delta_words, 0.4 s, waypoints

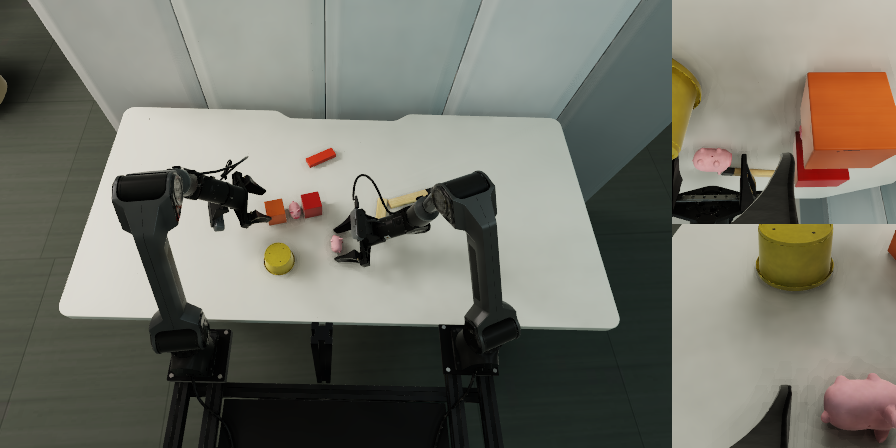R 28 1001 467, -84 55 -4, -4 2 100, 79. L -177 954 557, 67 72 18, -25 -1 97, 80. Camera 1021, 2 88 47, 100 -2 0

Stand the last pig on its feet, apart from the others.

R left 5 down 4 away 4 tipaway 1 tipright 1 close 11 L right 15 up 27 away 46 ccw 4 close 9
